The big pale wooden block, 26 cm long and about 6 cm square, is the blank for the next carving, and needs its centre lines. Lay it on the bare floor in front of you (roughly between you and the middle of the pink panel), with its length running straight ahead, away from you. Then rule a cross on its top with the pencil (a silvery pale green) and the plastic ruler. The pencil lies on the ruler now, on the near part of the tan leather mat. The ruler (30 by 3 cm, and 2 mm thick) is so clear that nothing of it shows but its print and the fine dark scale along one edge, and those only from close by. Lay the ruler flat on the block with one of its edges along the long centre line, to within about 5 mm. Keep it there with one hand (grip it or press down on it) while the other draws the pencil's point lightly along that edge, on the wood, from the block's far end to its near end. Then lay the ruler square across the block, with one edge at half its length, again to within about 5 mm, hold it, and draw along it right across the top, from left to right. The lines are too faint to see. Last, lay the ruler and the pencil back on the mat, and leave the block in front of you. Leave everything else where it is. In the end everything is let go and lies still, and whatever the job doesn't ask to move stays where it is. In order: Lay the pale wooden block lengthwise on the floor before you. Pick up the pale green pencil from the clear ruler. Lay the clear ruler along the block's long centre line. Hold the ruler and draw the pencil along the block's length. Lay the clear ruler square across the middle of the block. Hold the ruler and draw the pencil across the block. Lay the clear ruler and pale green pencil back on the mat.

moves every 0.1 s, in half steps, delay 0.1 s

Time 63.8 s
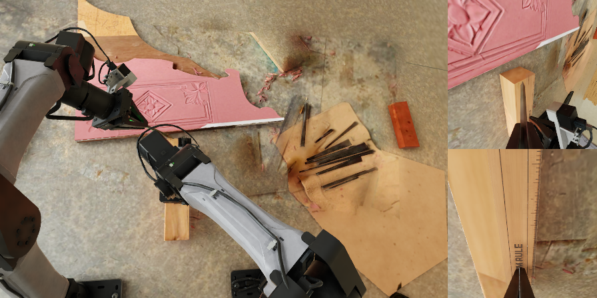C572 R496665268500600499600500504000 L472647305568573493574432504007

R547586455477500477500 L500508498
R547586455477500477500 L500510498
R547586455477500477500 L500500500500500500494
R547586455477500477500
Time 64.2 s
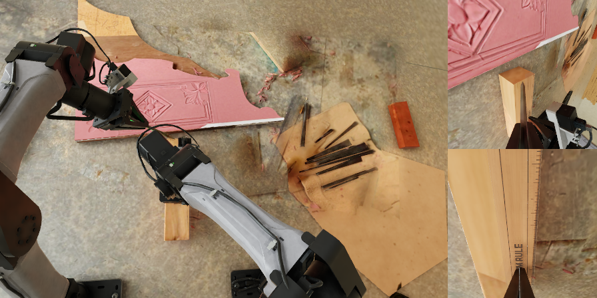C572 R496665268500600499600500504000 L472647305568573492573432504007

R547586455477500477500
R547586455477500477500
R547586455477500477500 L500500498
R547586455475500477500 L500498494
R547586455477500477500 L502498492
R547586455477500477500 L503498490
R547586457477500477500 L500496492
R547586455477500477500 L498496492
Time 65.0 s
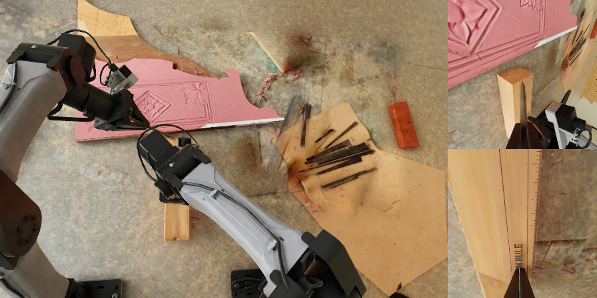C572 R496665268500600499600500504000 L473647305570571492572431505007

R547586455477500477500 L496494494
R547586455477500477500 L496494494
R547586455477500477500 L496494494
R547586455477500477500 L496494494
R547586455477500477500 L496494494
R547586455477500477500 L496494494
R547586455477500477500 L496494494
R547586455477500477500 L496496496
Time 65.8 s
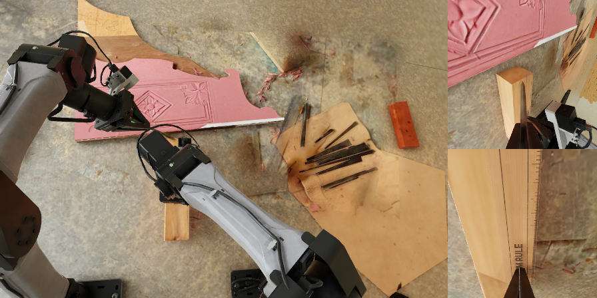C572 R496665268500600499600500504000 L473647304570571492572431504007

R547586455477500477500 L496496498
R547586455477500477500 L496496500
R547586455477500477500 L494496500
R547586455477500477500 L494496500
R547586455477500477500 L494496500
R547586455477500477500 L496496500
R547586455477500477500 L496496500
R547586455477500477500 L496496500
R547586455477500477500 L494496500
R547586455477500477500 L496496500
R547586455477500477500 L496496500
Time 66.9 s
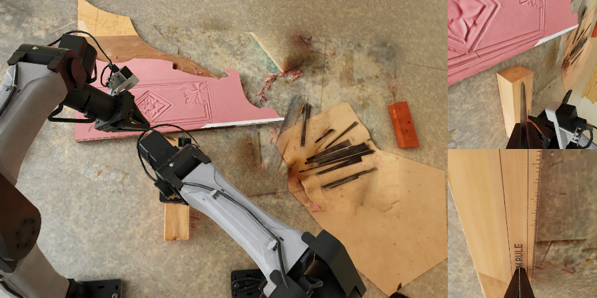C572 R496665268500600499600500504000 L473647304569572492573431504007

R547586455477500477500 L496498500
R547586455477500477500 L496498500
R547586455477500477500 L496498500
R547586455477500477500 L496498500
R547586455477500477500 L496498500
R547586455475500477500 L496498500
R547586455475500477500
R547586455477500477500
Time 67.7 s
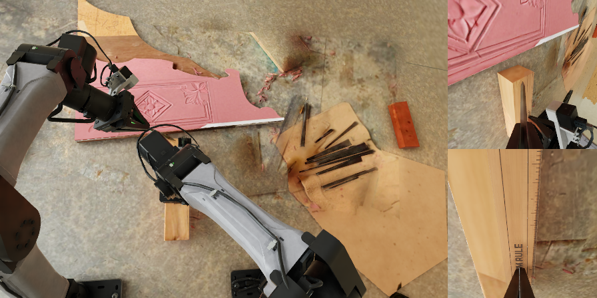C572 R496665268500600499600500504000 L473647304568573492573432504007

R547586457477500477500
R547586457477500477500
R547586455477500477500 L500500496
R547586457477500477500 L502500494
R547586455477500477500 L503502488
R547586455477500477500 L505502486
R547586455477500477500 L509504481
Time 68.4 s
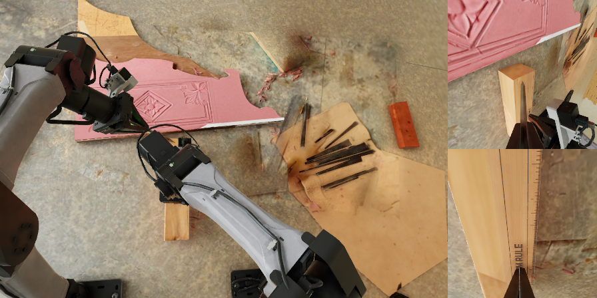C572 R496665268500600499600500504000 L473647302568573492574433504007

R547586455477500477500 L511504477
R547586455477500477500 L514504469
R547586455477500477500 L514506463
R547586455477500477500 L514506459
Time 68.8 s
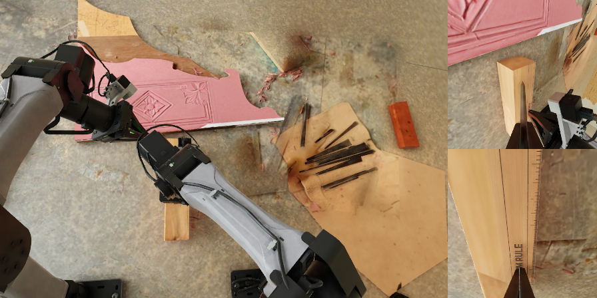C572 R496665268500600499600500504000 L473647297568573492573432506007

R547586455477500477500 L512506459
R547586455477500477500 L510506461
R547586455477500477500 L510506461
R547586455477500477500 L510508459
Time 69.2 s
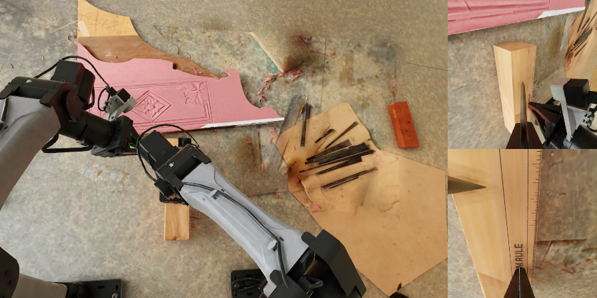C572 R496665268500600499600500504000 L474647289568573492573432505007

R547586455477500477500 L510508459
R547586455477500477500 L510508459
R547586455477500477500 L508508458
R547586455477500477500 L509508456
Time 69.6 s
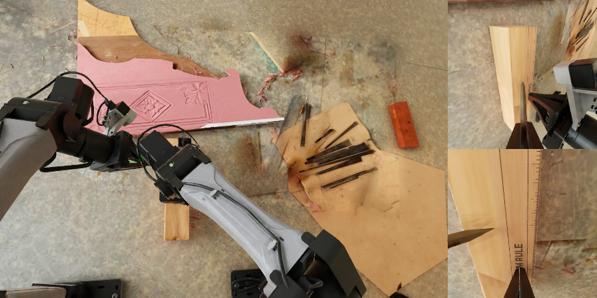C572 R496665268500600499600500504000 L474647281568573493573432505007

R547586455477500477500 L509508454
R547586455477500477500 L509508454
R547586455477500477500 L509510456
R547586455477500477500 L509510456
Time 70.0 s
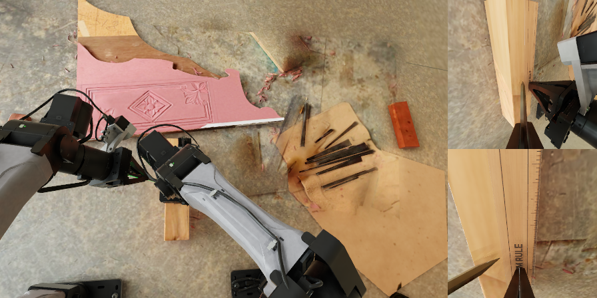C572 R496665268500600499600500504000 L475647272568573493573432504007

R547586455475500477500 L509510456
R547586455475500477500 L507510454
R547586455477500477500 L507510452
R547586457477500477500 L507510452
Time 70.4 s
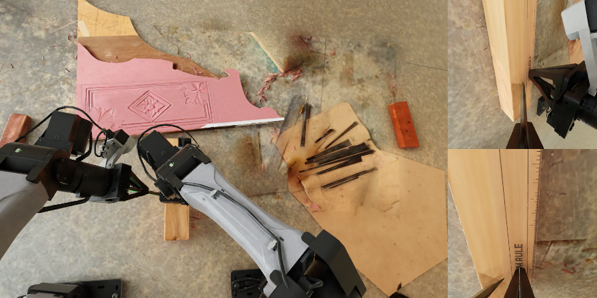C572 R496665268500600499600500504000 L476647265569573494573432504007

R547586457477500477500 L507510450
R547586455477500477500 L505510452
R547586457477500477500 L505510452
R547586457477500477500 L505510452
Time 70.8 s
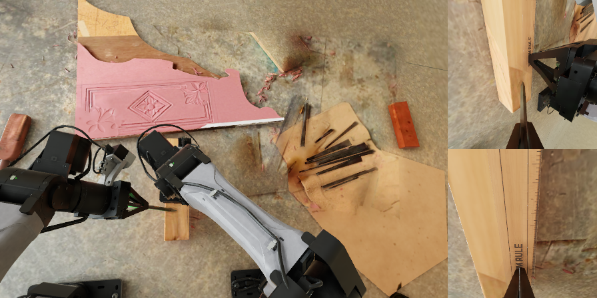C572 R496665268500600499600500504000 L476647257569572494573431503007

R547586455477500477500 L505510450
R547586457477500477500 L505510448
R547586455477500477500 L505508448494500502494
R547586455477500477500 L505508446492500502494
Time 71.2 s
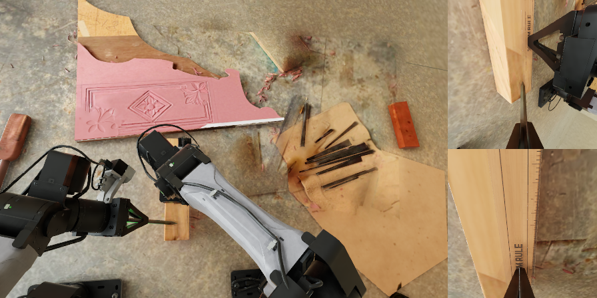C572 R496665268500600499600500504000 L477647249569572495573431502007

R547586455477500477500 L503508446492500502494
R547586455477500477500 L503510444490500501494
R547586455477500477500 L503510442490500501494
R547586455477500477500 L503508448488500501494
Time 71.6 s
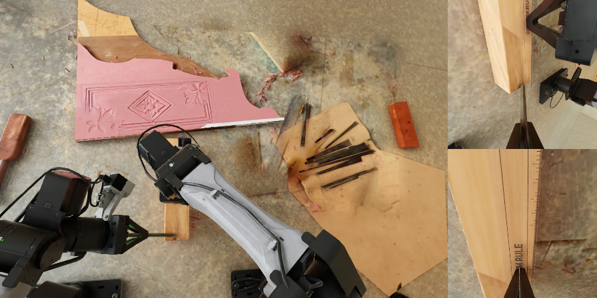C572 R496665268500600499600500504000 L477647242569573497573431500007

R547586455477500477500 L503510452486500501494
R547586455477500477500 L504508466484500501494
R547586455477500477500 L505502482488500499494
R547586455477500477500 L506496492492500498494
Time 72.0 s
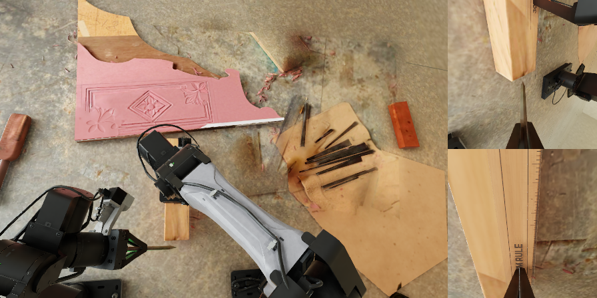C572 R496665268500600499600500504000 L477649236567574495574433502007

R547586455477500477500 L506496494494502496494
R547586455477500477500 L506496494494502496494
R547586455477500477500 L506494494496502496494
R547586455477500477500 L506496494496502496494
R547586455477500477500 L506496496496502496494
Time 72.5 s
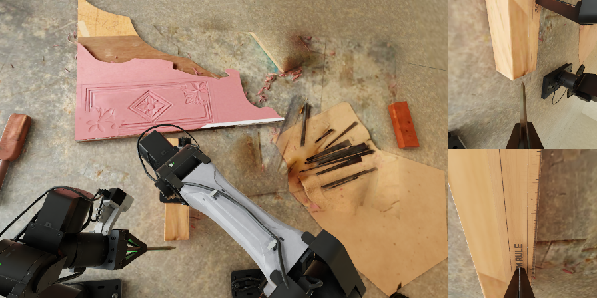C572 R496665268500600499600500504000 L477649236567574495574433503007

R547586455477500477500 L506496496496502496494
R547586455477500477500 L508496496496502496494
R547586455475500477500 L508496496496502496494
R547586455475500477500 L506496496496502496494
R547586455477500477500 L508494496496504496494
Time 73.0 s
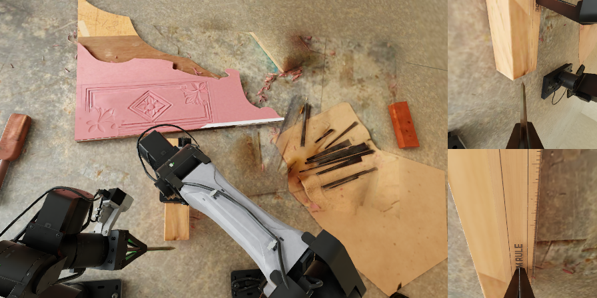C572 R496665268500600499600500504000 L477649236567574495574433504007

R547586457477500477500 L508494496496504496494
R547586457477500477500 L508494496496504496494
R547586455477500477500 L508494496496504496494
R547586457477500477500 L508494496496504496494
R547586455477500477500 L506494496496502496494
R547586455477500477500 L506494498
R547586457477500477500 L506492498
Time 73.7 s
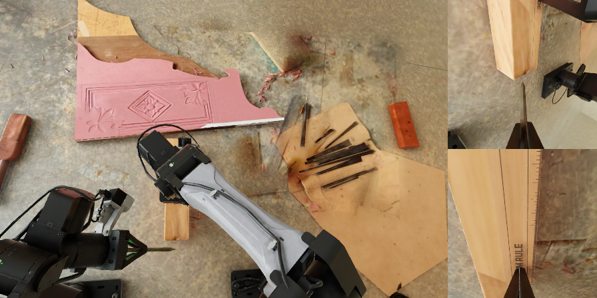C572 R496665268500600499600500504000 L477649235567574494574433504007

R547586455477500477500 L506492500
R547586455477500477500 L506492500
R547586455477500477500 L506492500
R547586455477500477500 L506492500
R547586455477500477500 L506492500
R547586455477500477500 L504488500
R547586455477500477500 L502484500
R547586455477500477500 L494472500504500498494
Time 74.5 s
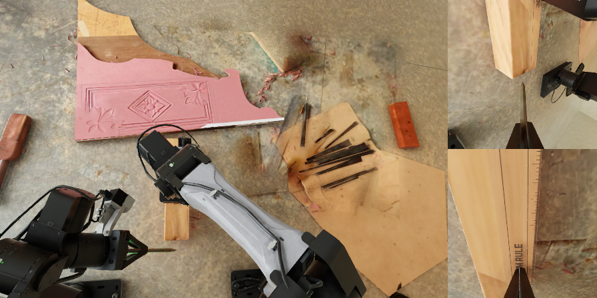C572 R496665268500600499600500504000 L477649235568573493574433505007

R547586455477500477500 L490462501508498498494
R536566466483500483500 L482444501512496499494
R523546477491500489500 L476434501514494499494
R513526489496500498500 L476436499518500503494
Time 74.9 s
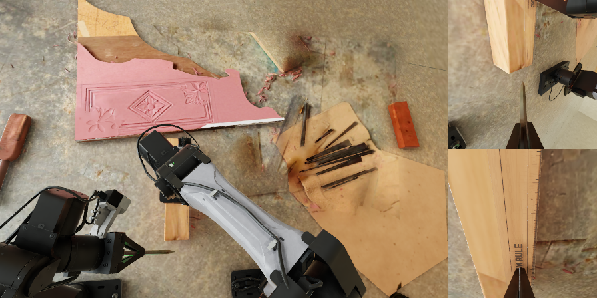C572 R496664268500600499600500504000 L476645234568573495573432505007

R500506500504498504500 L478444495520506507494
R504494496 L482460495527518518494
R506480496 L482474499537524526494
R506464496 L486488507546532535494
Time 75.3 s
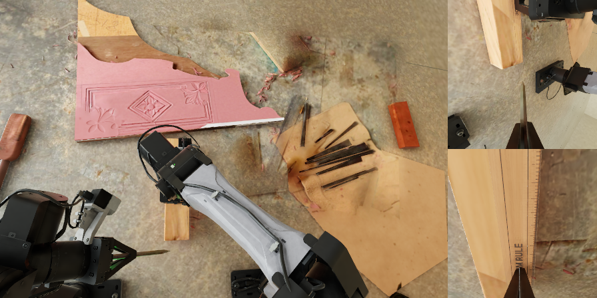C572 R496664268499600500600501504000 L474636234566575499575434496007

R504448496 L489496513554538541494
R504452498 L491498523558540543494
R504464498 L490496533564540544494
R506484500500498500525 L491492546568538542494
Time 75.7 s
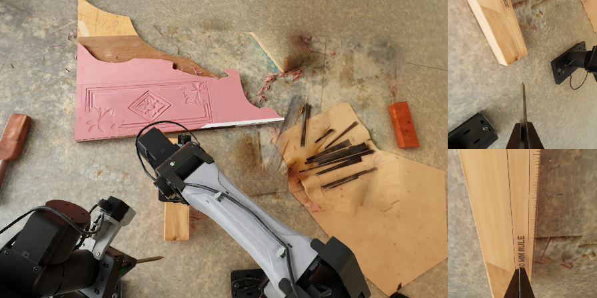C572 R496660268498600500600502504000 L474636231552585499580451466007

R504492508500498498525 L495490552572538540494
R499496516500498500540 L497486558574538538494
R497502522500500500526 L500482560574538534494
R499510514498500498515 L502480564574538534494
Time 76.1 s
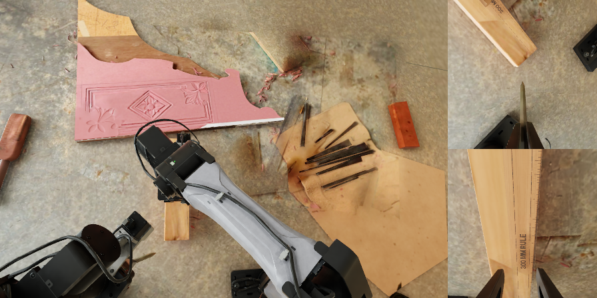C572 R495659269498600501600502505042 L473638231535593510574479436007

R503514510 L506478562574538532494
R506512508 L510474563574538532494
R506512508 L512472561574540530494
R506514508 L512472561574540530494
